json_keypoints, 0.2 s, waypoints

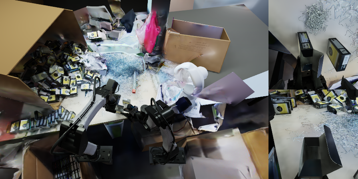R 277 70 48, 28 94 -20, 96 -29 -2, 22. L 286 106 133, 18 -19 -96, 94 -25 22, 71. Camera -92 -6 978, 51 0 -86, 2 -100 1
{"right": {"points": [242.9, -43.1, 71.3, 256.8, 75.8, 48.2, 296.9, 63.5, 47.3]}, "left": {"points": [264.6, 129.5, 248.6, 329.1, 94.8, 143.1, 243.0, 117.5, 122.6]}}

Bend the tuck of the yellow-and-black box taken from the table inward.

{"right": {"points": [243.3, -42.7, 71.5, 258.3, 75.7, 48.2, 295.6, 64.4, 47.5]}, "left": {"points": [272.3, 127.3, 233.9, 331.0, 90.4, 125.8, 244.2, 114.6, 109.2]}}
